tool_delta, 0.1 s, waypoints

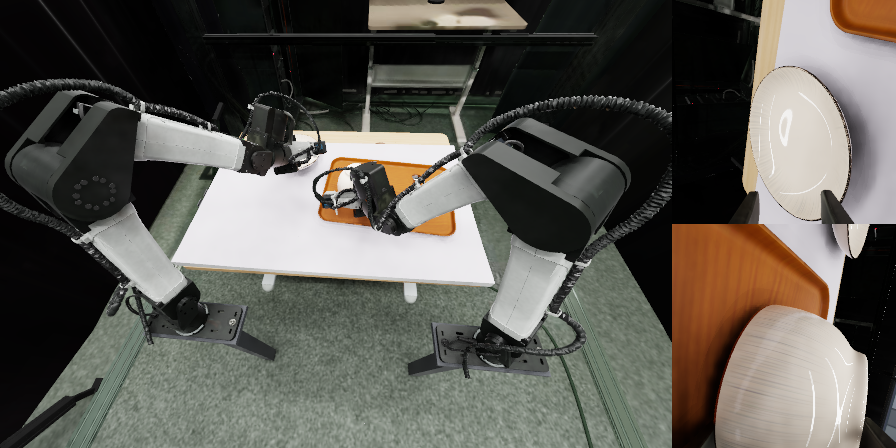R 49 507 472, -17 50 85, -9 -87 49, 74. L -136 454 566, 17 59 79, 13 78 -61, 34. Camera 559, -3 82 57, 100 3 0

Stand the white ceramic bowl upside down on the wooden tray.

R496502500500498501460 L500500500500500500501
